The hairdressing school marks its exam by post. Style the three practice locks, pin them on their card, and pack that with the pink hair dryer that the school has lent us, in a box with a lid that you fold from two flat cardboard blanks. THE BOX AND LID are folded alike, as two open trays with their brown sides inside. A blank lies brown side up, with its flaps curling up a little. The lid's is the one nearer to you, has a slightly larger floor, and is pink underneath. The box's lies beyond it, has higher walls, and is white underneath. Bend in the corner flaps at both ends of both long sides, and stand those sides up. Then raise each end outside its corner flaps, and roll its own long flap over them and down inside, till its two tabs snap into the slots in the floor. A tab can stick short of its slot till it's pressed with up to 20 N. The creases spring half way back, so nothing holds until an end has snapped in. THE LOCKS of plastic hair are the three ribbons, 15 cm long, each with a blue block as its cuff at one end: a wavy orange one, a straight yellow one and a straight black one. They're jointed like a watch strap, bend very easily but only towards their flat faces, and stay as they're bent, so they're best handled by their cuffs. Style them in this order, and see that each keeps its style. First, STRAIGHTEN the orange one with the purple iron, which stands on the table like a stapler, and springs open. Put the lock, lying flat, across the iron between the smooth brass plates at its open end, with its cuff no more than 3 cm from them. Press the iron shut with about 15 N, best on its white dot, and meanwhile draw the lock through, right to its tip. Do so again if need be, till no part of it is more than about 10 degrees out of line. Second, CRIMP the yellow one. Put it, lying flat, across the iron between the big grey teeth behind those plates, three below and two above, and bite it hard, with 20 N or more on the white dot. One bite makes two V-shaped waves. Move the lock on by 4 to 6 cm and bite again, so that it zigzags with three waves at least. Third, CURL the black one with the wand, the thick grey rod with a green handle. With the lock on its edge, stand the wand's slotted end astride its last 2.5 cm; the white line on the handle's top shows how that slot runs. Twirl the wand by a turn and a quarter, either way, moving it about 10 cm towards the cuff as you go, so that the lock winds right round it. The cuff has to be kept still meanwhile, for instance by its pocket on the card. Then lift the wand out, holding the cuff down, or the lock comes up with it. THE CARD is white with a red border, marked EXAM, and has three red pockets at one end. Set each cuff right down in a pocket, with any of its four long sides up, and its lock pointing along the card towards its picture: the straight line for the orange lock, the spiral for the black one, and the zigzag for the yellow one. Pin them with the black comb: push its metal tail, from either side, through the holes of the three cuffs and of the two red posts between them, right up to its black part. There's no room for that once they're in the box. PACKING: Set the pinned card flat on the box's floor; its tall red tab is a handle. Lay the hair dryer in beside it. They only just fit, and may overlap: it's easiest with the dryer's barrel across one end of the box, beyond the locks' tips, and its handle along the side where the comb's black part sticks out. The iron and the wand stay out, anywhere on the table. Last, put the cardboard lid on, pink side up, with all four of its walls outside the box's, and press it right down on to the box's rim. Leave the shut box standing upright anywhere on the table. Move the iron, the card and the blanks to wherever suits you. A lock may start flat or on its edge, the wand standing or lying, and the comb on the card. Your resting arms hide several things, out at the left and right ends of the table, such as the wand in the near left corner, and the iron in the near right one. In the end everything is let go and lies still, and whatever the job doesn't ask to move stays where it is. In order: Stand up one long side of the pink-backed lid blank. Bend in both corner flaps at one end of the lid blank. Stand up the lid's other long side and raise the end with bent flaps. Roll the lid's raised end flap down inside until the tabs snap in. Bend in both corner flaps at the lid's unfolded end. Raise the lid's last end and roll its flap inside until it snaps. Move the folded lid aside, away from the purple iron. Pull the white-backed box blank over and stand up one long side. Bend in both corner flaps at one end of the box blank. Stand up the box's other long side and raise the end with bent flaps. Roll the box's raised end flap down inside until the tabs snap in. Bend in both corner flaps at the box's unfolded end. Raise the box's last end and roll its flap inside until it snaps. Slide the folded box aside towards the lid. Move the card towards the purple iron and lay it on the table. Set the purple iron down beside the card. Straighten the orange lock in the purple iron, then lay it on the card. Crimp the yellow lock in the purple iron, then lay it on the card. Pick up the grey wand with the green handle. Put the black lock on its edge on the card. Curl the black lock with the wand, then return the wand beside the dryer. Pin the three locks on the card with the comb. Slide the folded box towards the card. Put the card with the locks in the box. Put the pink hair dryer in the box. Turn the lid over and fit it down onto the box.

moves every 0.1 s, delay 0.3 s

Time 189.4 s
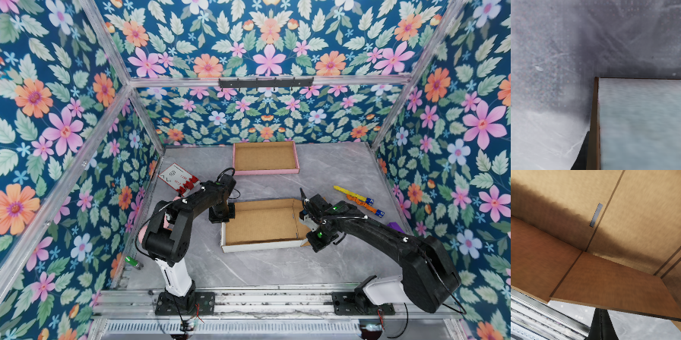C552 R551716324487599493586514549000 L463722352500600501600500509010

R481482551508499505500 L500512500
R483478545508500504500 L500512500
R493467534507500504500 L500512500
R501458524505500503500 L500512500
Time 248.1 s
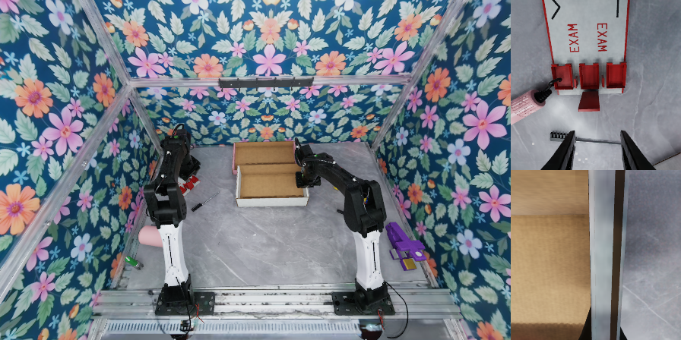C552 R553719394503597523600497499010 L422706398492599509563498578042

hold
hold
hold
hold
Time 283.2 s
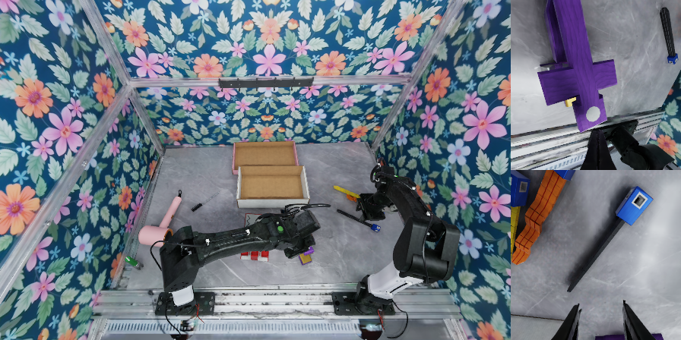C552 R603708352489599507497507400041 L540695317548586514583450525000

R532494513501528504500 L506497501500500497500
R531495512500528504500 L506497501501500497500
R531495511500528505500 L506497501501500497500
R531495511499528505500 L506497501500500497500
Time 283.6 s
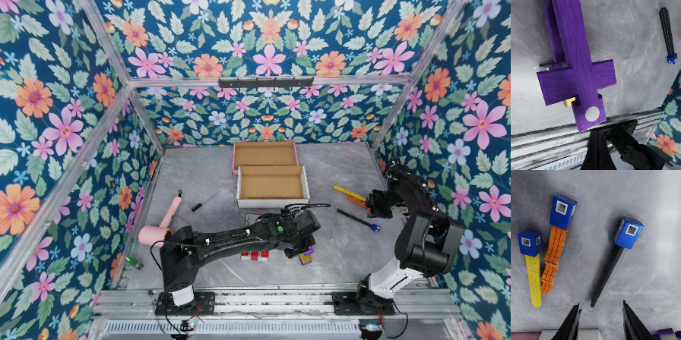C552 R615708356488599511466506406041 L540695317548586514583449525000

R531495510499527505500 L506497501501500497500
R521495507499520503500 L506497501501500497500
R517497506499517503500 L506497501501500497500
R515498505499516503500 L506497501501500497500
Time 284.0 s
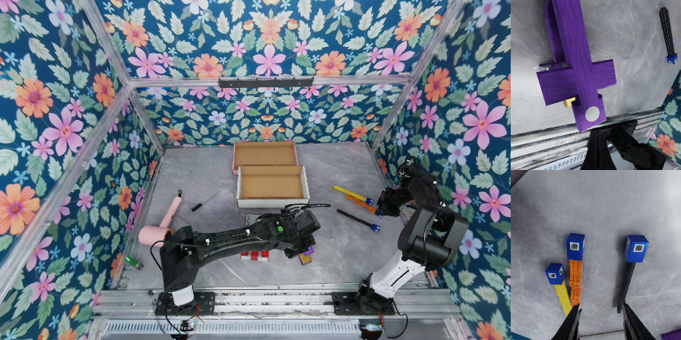C552 R624708359486598513442503418041 L540695317548586514583449525000

R514497505500513502500 L506497501501500497500
R512502504500511501500 L505497501
R508504503500508501500 L504498501
R507506505501506500500 L502499501
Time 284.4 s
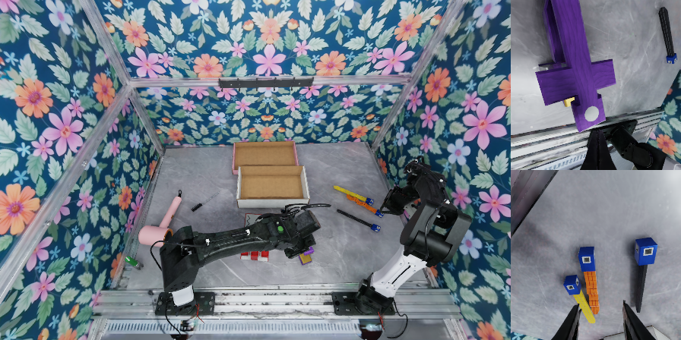C552 R628708359485598514432500427041 L541694317550586515582448524000

R508508505501505500500
R508508504501505500500
R506510502500505500500
R506511501500504501500
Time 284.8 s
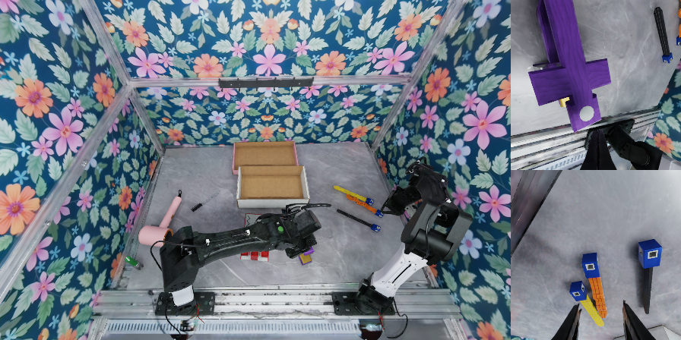C552 R630710360485598515428500430041 L542694317550585515582447524000

R504509500500504500500
R504506500
R503503500
R503501501
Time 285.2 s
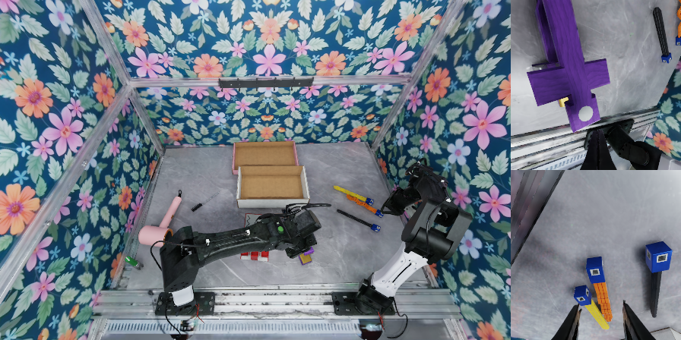C552 R631712361485598515426499432041 L542694317551585515581447524000

R503501501
R503501500
R503501500
R503501500
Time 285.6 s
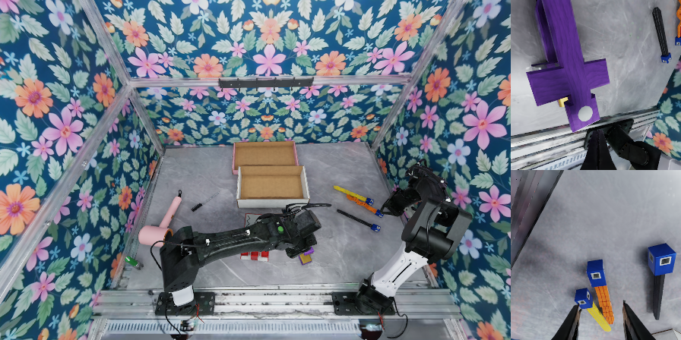C552 R631713361485598516425500433041 L542694317551585515581447524000

R503501500
R503501500
R503501500
R503501500
R502501500
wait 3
R498510502
R495518504499499500500
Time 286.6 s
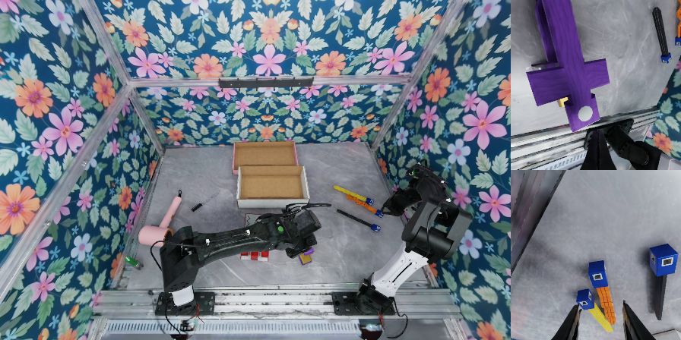C552 R631713361486598516425500434041 L542694317551585515581447524000

R494521505
R494521505
R495516506
R496513505
R498509504
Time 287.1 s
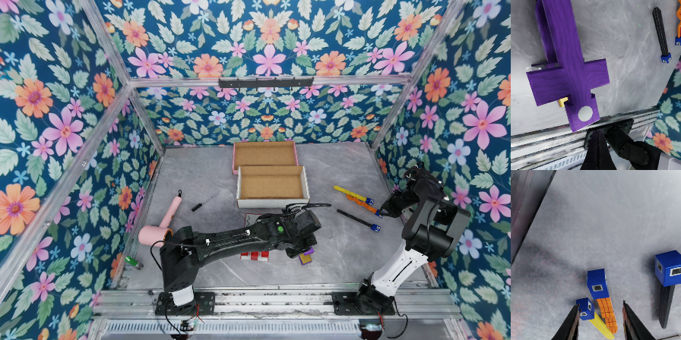C552 R631718361485598515425498434041 L542694317551585515581447524000

R497509503
R497509502
R496510501
R496511501
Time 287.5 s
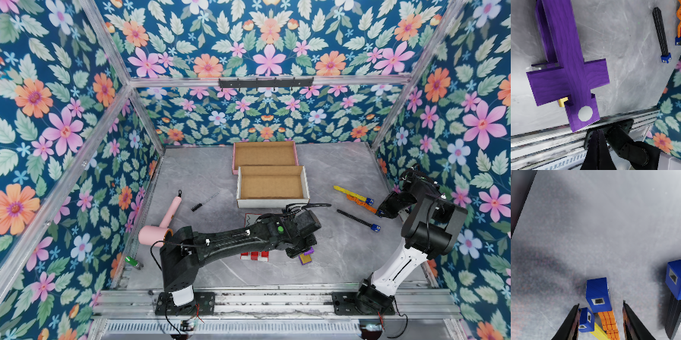C552 R630721362485598515424499435041 L542694317551585515581447524000

R497510501
R497507501
R497504501
R497502501
